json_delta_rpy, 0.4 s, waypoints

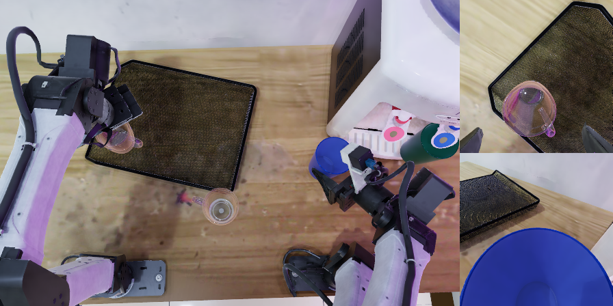R 217 -217 93, 75 55 -38, 59 -81 1, 67. L 304 230 141, 27 15 -95, 50 -87 0, 91. Camera 32 -7 808, 28 -1 -96, -3 -100 0

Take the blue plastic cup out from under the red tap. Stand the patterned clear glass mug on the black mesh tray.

{"right": {"position": {"x": -3.4, "y": 1.7, "z": -25.1}, "rotation": {"roll": -0.2, "pitch": 1.5, "yaw": -0.3}, "grip": 0.28}, "left": {"position": {"x": 0.2, "y": 0.2, "z": -4.8}, "rotation": {"roll": 0.0, "pitch": 0.9, "yaw": 0.5}, "grip": 1.00}}
